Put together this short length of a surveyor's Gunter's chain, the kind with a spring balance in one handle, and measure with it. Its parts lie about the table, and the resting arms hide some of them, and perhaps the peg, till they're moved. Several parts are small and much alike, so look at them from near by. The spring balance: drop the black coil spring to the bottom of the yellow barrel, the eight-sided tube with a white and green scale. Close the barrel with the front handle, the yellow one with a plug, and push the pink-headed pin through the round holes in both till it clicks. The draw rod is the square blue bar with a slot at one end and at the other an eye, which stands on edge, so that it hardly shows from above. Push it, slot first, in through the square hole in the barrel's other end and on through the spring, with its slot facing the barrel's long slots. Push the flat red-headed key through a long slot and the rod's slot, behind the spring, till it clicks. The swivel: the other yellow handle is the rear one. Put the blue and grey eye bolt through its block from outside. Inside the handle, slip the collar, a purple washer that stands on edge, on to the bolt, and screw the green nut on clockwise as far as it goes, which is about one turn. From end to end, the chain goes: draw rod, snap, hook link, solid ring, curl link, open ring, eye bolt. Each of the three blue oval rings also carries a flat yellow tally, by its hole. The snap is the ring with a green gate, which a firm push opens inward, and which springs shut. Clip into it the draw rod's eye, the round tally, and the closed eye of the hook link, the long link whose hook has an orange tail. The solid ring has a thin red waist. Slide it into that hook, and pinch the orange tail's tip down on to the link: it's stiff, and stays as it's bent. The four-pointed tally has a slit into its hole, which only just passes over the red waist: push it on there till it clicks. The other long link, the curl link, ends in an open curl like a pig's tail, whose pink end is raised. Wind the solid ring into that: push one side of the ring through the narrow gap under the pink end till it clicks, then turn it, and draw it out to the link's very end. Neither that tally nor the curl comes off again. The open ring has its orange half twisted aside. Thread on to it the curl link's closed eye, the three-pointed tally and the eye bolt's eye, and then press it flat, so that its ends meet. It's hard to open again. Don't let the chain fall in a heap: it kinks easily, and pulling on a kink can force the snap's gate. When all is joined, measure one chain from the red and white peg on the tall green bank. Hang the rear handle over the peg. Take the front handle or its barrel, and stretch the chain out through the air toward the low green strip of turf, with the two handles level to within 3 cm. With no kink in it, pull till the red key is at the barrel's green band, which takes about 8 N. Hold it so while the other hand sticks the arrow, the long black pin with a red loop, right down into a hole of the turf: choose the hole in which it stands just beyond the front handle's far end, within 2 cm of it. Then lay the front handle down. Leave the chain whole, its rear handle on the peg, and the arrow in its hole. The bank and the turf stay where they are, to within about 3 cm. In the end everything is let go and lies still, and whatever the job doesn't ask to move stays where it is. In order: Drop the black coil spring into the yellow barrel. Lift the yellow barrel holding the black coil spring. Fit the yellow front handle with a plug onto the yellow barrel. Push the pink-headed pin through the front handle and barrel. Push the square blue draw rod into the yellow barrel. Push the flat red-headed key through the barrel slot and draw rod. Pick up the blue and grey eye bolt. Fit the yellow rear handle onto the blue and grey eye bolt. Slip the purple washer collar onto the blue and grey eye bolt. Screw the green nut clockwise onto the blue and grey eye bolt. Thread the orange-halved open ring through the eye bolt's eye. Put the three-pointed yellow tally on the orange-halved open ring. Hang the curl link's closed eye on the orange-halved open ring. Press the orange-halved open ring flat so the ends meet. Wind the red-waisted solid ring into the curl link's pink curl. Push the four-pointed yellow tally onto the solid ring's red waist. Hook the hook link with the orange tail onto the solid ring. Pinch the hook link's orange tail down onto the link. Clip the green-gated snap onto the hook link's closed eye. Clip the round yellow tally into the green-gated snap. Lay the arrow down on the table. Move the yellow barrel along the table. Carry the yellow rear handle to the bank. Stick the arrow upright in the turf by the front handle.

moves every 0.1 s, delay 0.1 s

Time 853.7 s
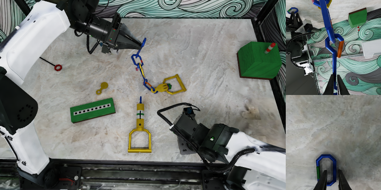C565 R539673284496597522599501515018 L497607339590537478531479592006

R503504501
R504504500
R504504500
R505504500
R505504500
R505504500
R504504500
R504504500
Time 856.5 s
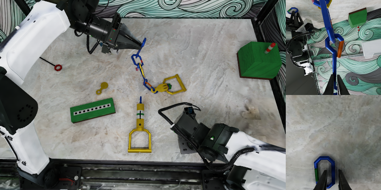C565 R539674284497597522599500513018 L497607339590537478531479592006

R500501499500500500483
R500501500500500500495
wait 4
R500490500 L499501500
R500480500 L498501499
R497468509501496501496 L496503498
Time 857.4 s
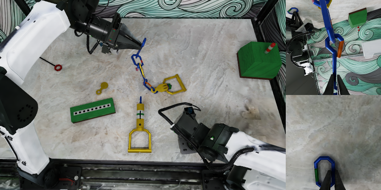C565 R540673283497598521599500513006 L497608338590537478531479593006

R491458520502493502496 L494503497
R489458525503490503496 L492502496501499499495
R489460526503487502496 L491499495
R490464526502484501496 L489496494503499498495
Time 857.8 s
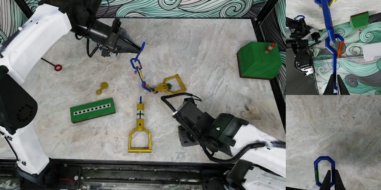C565 R537662291493597525598503519006 L495612338590538477531484594006

R491466525502483500496 L490491494504499497495
R488465528503482501496 L489491494504499497495
R487463529504481501496 L489493493504500497495
R487465528504482501496 L489494493503500497495
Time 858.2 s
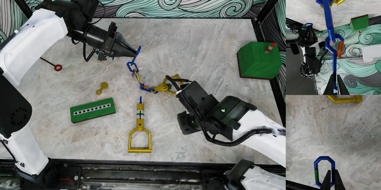C565 R535652301489596525594502534006 L492614336590538478530483594006

R486464529505481502496 L489495492503500497495
R486464529505481502496 L489495490502500497495
R486464528505482502496 L490493490503500496495
R484463528506481502496 L490492491503500496495
